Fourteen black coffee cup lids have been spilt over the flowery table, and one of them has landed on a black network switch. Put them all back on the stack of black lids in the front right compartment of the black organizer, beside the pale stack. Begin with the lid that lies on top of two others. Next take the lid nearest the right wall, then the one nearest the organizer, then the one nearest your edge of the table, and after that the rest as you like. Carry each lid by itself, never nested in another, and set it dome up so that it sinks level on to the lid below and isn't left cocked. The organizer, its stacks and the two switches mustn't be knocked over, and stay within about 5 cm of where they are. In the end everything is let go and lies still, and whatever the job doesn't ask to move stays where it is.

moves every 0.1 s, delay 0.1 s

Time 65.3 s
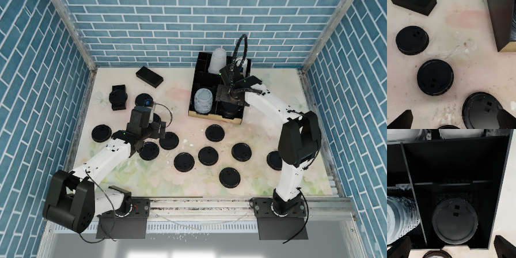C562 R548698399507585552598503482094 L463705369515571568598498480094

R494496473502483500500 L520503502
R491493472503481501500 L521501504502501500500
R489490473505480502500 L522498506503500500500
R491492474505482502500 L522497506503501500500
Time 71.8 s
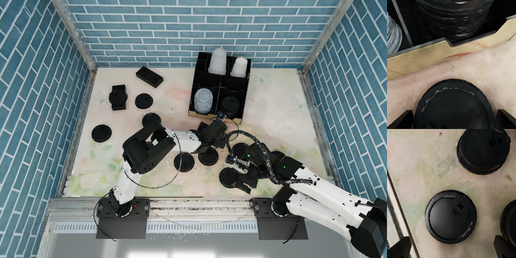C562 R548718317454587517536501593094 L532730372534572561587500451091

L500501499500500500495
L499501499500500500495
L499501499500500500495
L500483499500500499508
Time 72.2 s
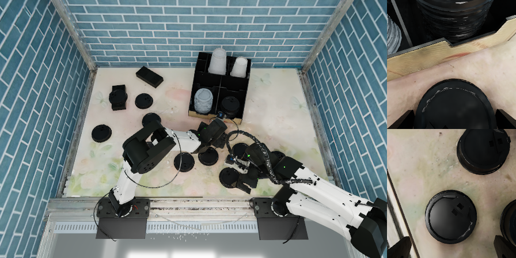C562 R548718317454587517536501593094 L532730372534572561587500451089

L501464500501500498500
L501446500502500497500
L503429502503501495500
L508423507505501494500
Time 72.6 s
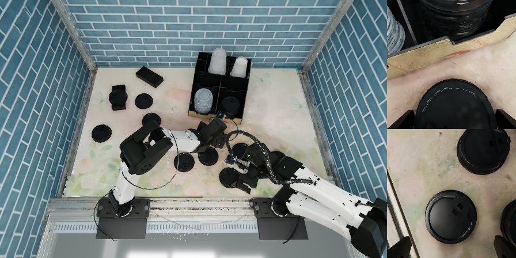C562 R548718317454587517536501593094 L531724371534573560587500450089

L510427509504502495500
L512448513502502499500
L512465515499503502500
L512479520498503503500
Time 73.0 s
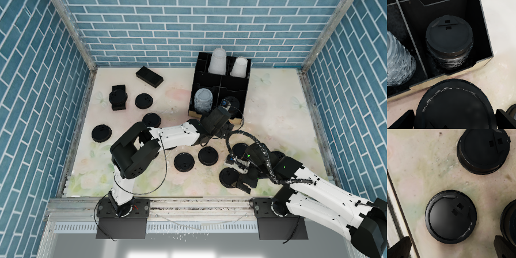C562 R548718317454587517536501593094 L535708374538569562586498449089

L511494521497503504500
L508505518496503505500
L504505510497502505500
L505497509499502502500
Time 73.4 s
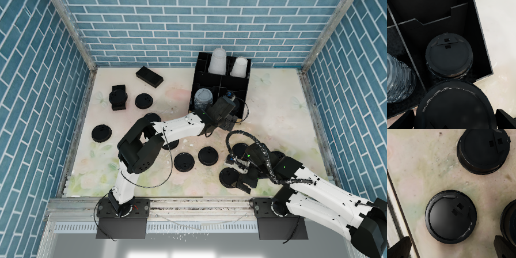C562 R548718317454587517536501593094 L539707381537571559585499447089

L505490510
L506488513
L505489514501501500500
L505490512
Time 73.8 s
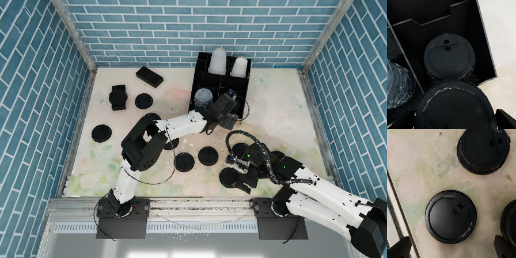C562 R548718317454587517536501593094 L540708384537573558584500446089

L505491511
L504491510
L504491509500501499500
L503490507
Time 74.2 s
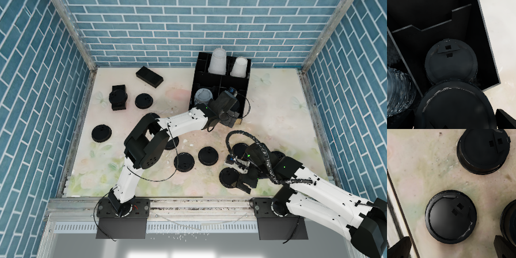C562 R548718317454587517536501593094 L541708386537573557584500446089

L503490505
L503489504
L503489503
L503489504
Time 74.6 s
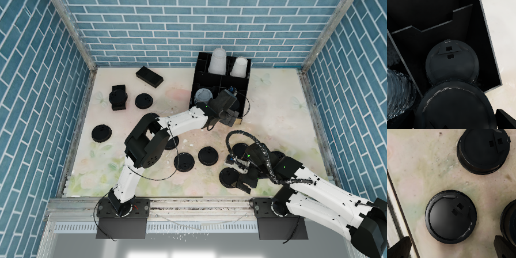C562 R548718317454587517536501593094 L541708387537574557584500445089

L502490504
L502491503
L501495502
L500498501
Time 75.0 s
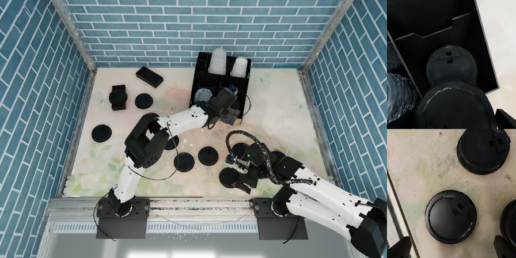C562 R548718317454587517536501593094 L541706388538573557584500445089

hold
hold
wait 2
R488501508504500504500 L502505505498501503500
R475501517508500508500 L505511510496502505500
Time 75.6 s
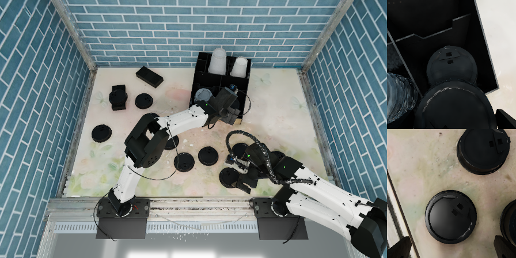C562 R548718317454587517535500594094 L541706388538573557584500445089

R472501519508500509500 L505513511495502505500
R483513511504500505500 L507512516497501503500
R494521503500501501500 L510507518499500501500
R500525496498500498500 L515501521502500498500
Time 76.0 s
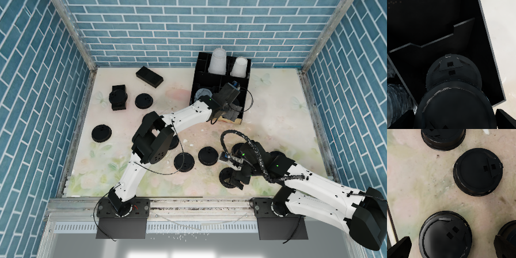C562 R541720322449583521534497594094 L545708395536575555583501444089

R502523494497500497500 L513499518
R503521494497500498500 L511502514502500498500
R505519495498501498500 L509504511
R506518494498501498500 L507506509501500499500
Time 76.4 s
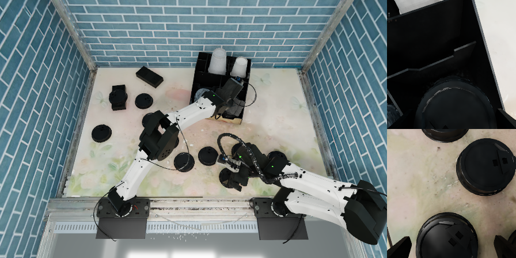C562 R541725321450584519533498594094 L549708400538572558583500445089

R507517494498501498500 L506506509501500498500
R506513495498500498500 L504504506
R507514494497500497500 L502504503
R508514494497500497500 L502504501501500500500
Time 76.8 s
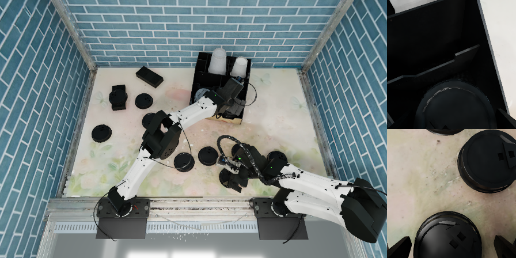C562 R541727320451585519533498594094 L550710402538572557583500445089

R509515493496500497500 L502506500
R510516492496500497500 L501508499500500500500
R509514491497500497500 L501508499
R507512492497500497500 L501508499
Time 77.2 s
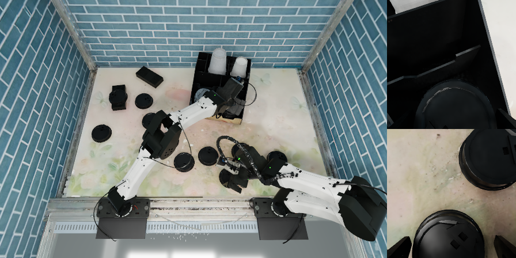C562 R541728320452586518533499594094 L550710402538572558583500445089

R506509494498500498500 L501508499
R507509495 L501508499
R506508495 L501508499
R506509495 L501508499
R506507496498500498495 L500508498499500501514
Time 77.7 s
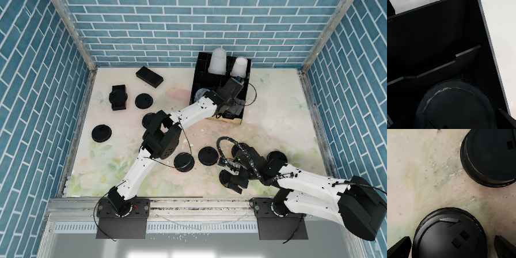C562 R542729319453586517533499594094 L550710402538572558583500445089

R504504497499500499495 L500507498499500501506
R502502499499500500495 L500504498
R501502498499500500495 L500502498
R501502498499500499495
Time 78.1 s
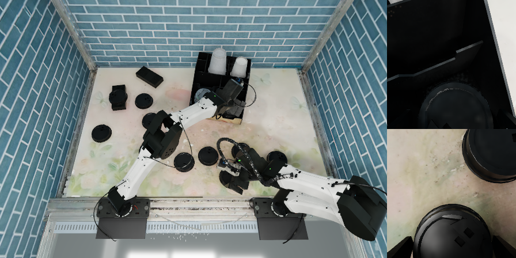C562 R543730318453587517533500594089 L550712402538573557583500445094

R501502498499500499495
R502502498499500499508 L501498500
R502502499 L500498500
R502502498 L500498501
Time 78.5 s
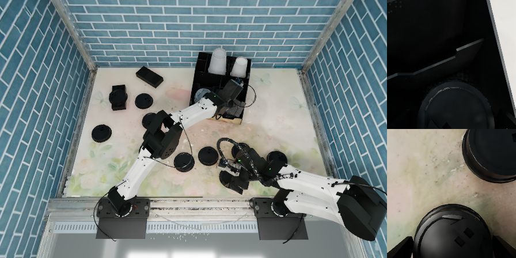C562 R543730318453587517533500594088 L550713402538573557583500445094

R501502498 L500498501
R501502498 L500498500
R502502499 L501498500
R502502499 L500498500
R502502499 L500498501
R501502498 L500498501
R501501498 L500498500
R501501499 L501498500
R502501499 L501498500
R502501499 L500498501
L500498501
R501494499500500501500 L501491502
R500486500501500502500 L502484502
R499481500 L500471504502498498500
R497476503 L497465504503495497500
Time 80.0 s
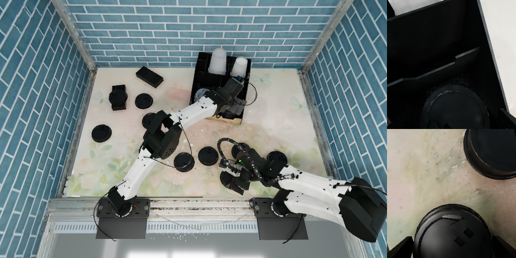C562 R544730317454588516533501594088 L551709403539572558583500445094

R493474507503500503500 L494469502502495498500
R490471511504501504500 L487461498503493497500
R490471514504502505500 L481452495505493495500
R491471515504503505500 L477443491506492493500
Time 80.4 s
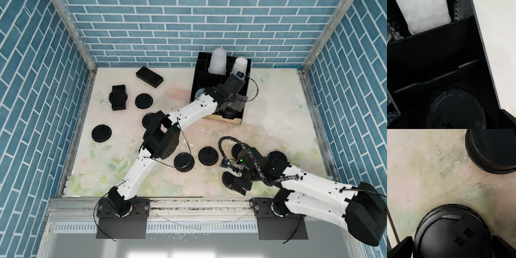C562 R545727316456589514534502594088 L550704404537571560585499448094

R491472519504506505500 L469447486505491493500
R492473522504508504500 L464455485505489493500
R492473525504510503500 L458469482504488495500
R493477522504508503500 L469479488503491496500
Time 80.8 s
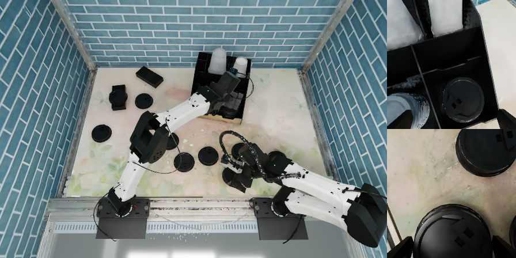C562 R545724319457589515539503592088 L541693398535568564589498454094

R493478524505509503500 L468484490503491497500
R494477526505510504500 L465487490503490497500
R493475531506512504500 L455491486502488498500
R492476527506509505500 L465486492503490497500
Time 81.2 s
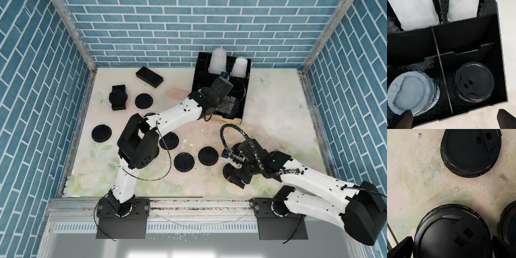C562 R546722323460590518547503588088 L531694393529570566592498461094

R492477528506510505500 L465485494504490496500
R492478530506511504500 L463489493504489496500
R492476535507513504500 L454496488502488497500
R492475537507513505500 L451496489502487498500
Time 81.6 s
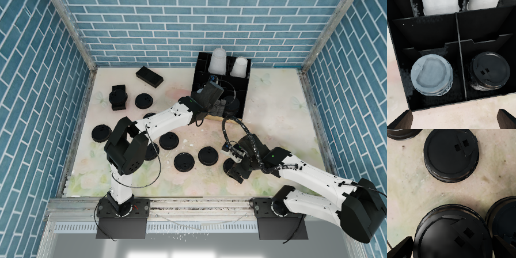C562 R546720327463590521556503583088 L521694389524570568595498468094

R493475537508513505500 L451495491503487497500
R492476537508512505500 L452496491503487498500
R491475538508512505500 L451498490503488498500
R491475539509512505500 L451499490503488498500
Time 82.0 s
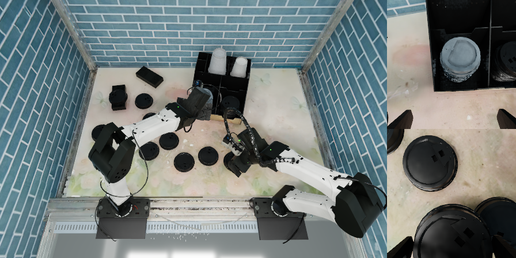C562 R547719333467591525565503576088 L506696385516570569598498479094

R491474539509512505500 L451500490503488498500
R491475539509511505500 L452501491503488498500
R491475540509511505500 L452502491503488499500
R491475540509511505500 L453504491502488499500
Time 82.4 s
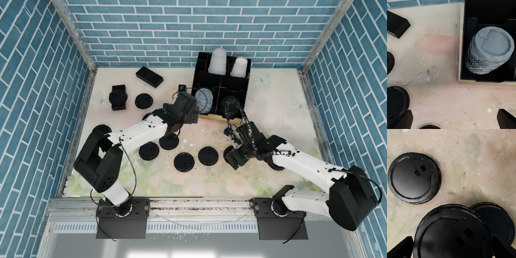C562 R547717341471591528574503567088 L490699381508570571600498490094

R491474540510512505500 L452504491502488499500
R492474540510512505500 L452504491503488499500
R493474540510512505500 L453505491503489500500
R493475541509512505500 L453506491502489500500
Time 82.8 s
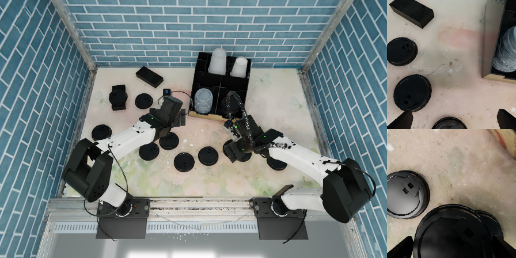C562 R547716346474591532580502560088 L478701379502571571600498500094

R493475541509513504500 L453506492502489500500
R493475540509513504500 L454507491502490500500
R494474540510513504500 L454507491502490500500
R496475540509513504500 L455508490502491500500
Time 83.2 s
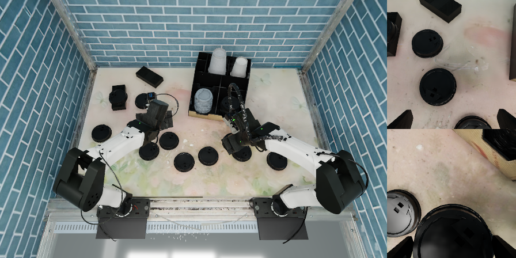C562 R547714354478591535586501551088 L463704376493570571599498512094

R497475540509513504500 L457508491502492500500
R497476540509513503500 L458508491502493500500
R497476538509513503500 L459508491502493500500
R497476537508513502500 L461508491502494500500
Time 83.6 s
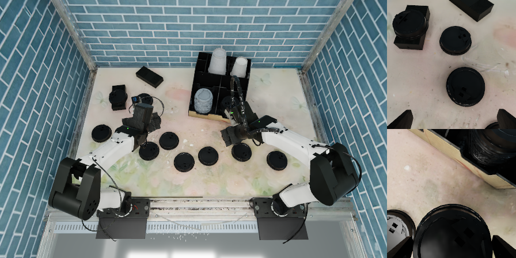C562 R547713362483591539592501539088 L447707374483570570597498525094

R499477537508513502500 L461508491501494500500
R500477537508514502500 L460508492502494500500
R501478536507514502500 L460508492502494500500
R500478535507513502500 L461511490501494500500
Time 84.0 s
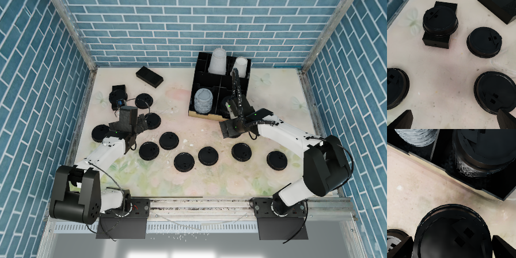C562 R547711368488590541596500529088 L434710372476570568594499534094

R500478535507513502500 L463512490500494500500
R501479534508513502500 L463513490499494500500
R501480529508510501500 L474511492500496500500
R501480528507510501500 L476513491499496500500
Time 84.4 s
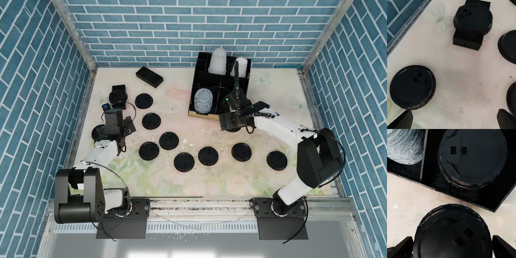C562 R547710375493590542599500517088 L419713369468570564589499545094

R501479528507509501500 L478515491498496499500
R501479529508509502500 L476515490498495499500
R501481524508507501500 L484512492498497499500
R501481522507506501500 L488511492499498500500
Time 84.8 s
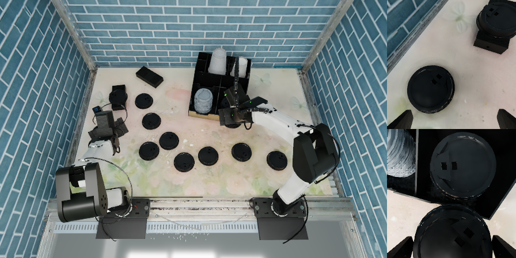C562 R548710379496590543599499510088 L411715367464571561586500551094

R500481522507506501500 L490510493
R500480523508506501500 L488510492499498500500
R500481521508505501500 L490509493
R501482520507505501500 L492509494499499499500
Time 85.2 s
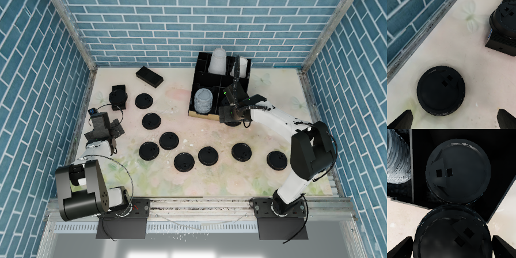C562 R548710381498590543600499507088 L407716366462571559584500554094

R500481520507504501500 L493508494
R500481521507504501500 L493509494499499499500
R500481520508504501500 L494508494
R500482519508504501500 L496508494499499499500
